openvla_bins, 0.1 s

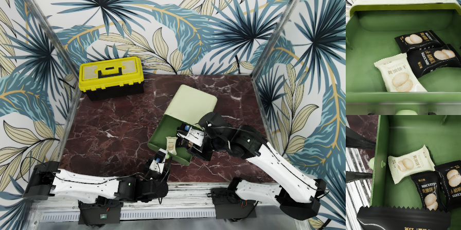R 73 120 718, -53 24 82, 38 -80 47, 41. L -33 179 790, 39 -56 73, 90 38 -20, 44. Camera 962, 1 -51 -86

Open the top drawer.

119 123 133 131 137 121 110 128 128 128 128 128 128 127
